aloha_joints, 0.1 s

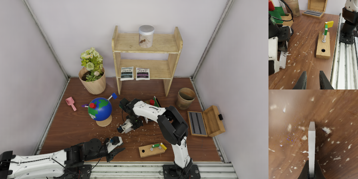R joints 46 115 84 -58 0 -77, 260 -41 29, -2 -2 -100, 84 54 -3, 6. L joints -70 47 14 7 -1 0, 101 26 120, 31 -85 -43, -94 -34 -1, 25. Camera -125 -42 883, 64 0 -77, 0 -100 0
[-1.230, 0.818, 0.252, 0.121, -0.016, 0.000, 0.26, 0.796, 2.011, 1.471, -1.020, 0.003, -1.348, 0.06]

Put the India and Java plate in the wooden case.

[-1.230, 0.818, 0.252, 0.121, -0.016, 0.000, 0.27, 0.795, 1.980, 1.544, -1.112, 0.004, -1.342, 0.00]
